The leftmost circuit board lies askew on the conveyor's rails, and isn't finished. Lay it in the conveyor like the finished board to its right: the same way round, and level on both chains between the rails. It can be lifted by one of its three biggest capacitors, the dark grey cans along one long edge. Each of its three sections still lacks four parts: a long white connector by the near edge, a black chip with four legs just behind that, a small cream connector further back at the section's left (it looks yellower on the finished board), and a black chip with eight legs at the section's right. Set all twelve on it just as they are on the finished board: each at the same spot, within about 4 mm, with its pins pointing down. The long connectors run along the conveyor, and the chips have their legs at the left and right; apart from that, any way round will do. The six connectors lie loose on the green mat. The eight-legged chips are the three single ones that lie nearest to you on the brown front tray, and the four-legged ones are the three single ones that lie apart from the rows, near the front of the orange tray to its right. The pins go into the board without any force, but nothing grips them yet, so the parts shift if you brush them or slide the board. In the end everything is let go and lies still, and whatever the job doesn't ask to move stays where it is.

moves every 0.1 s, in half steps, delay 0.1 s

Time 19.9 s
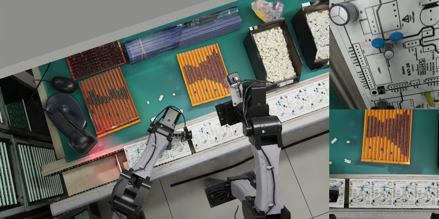C581 R547761298487589543594497535092 L491837275498600503508503400011

L508490471492496499490
L508490473492498499490
L509490477494500499490
L509490479494502497490
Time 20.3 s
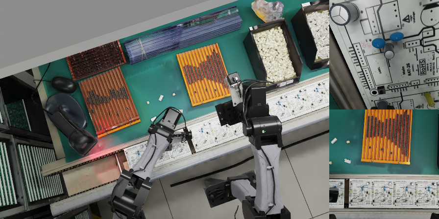C581 R547761298487589543594497535092 L491837274497600502511502401011

L509492481494502497490
L509494481492502497490
L507494481492502497490
L509494481492502497490
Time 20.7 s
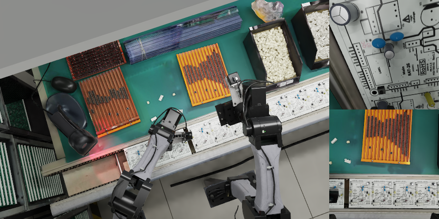C581 R547761298487589543594497535092 L491836274497600503511503401011

L507496481492502497490
L507496481492502497490
L507496481493502495490
L507496481493502495490
L507496481493504495490
L507498481491504495490
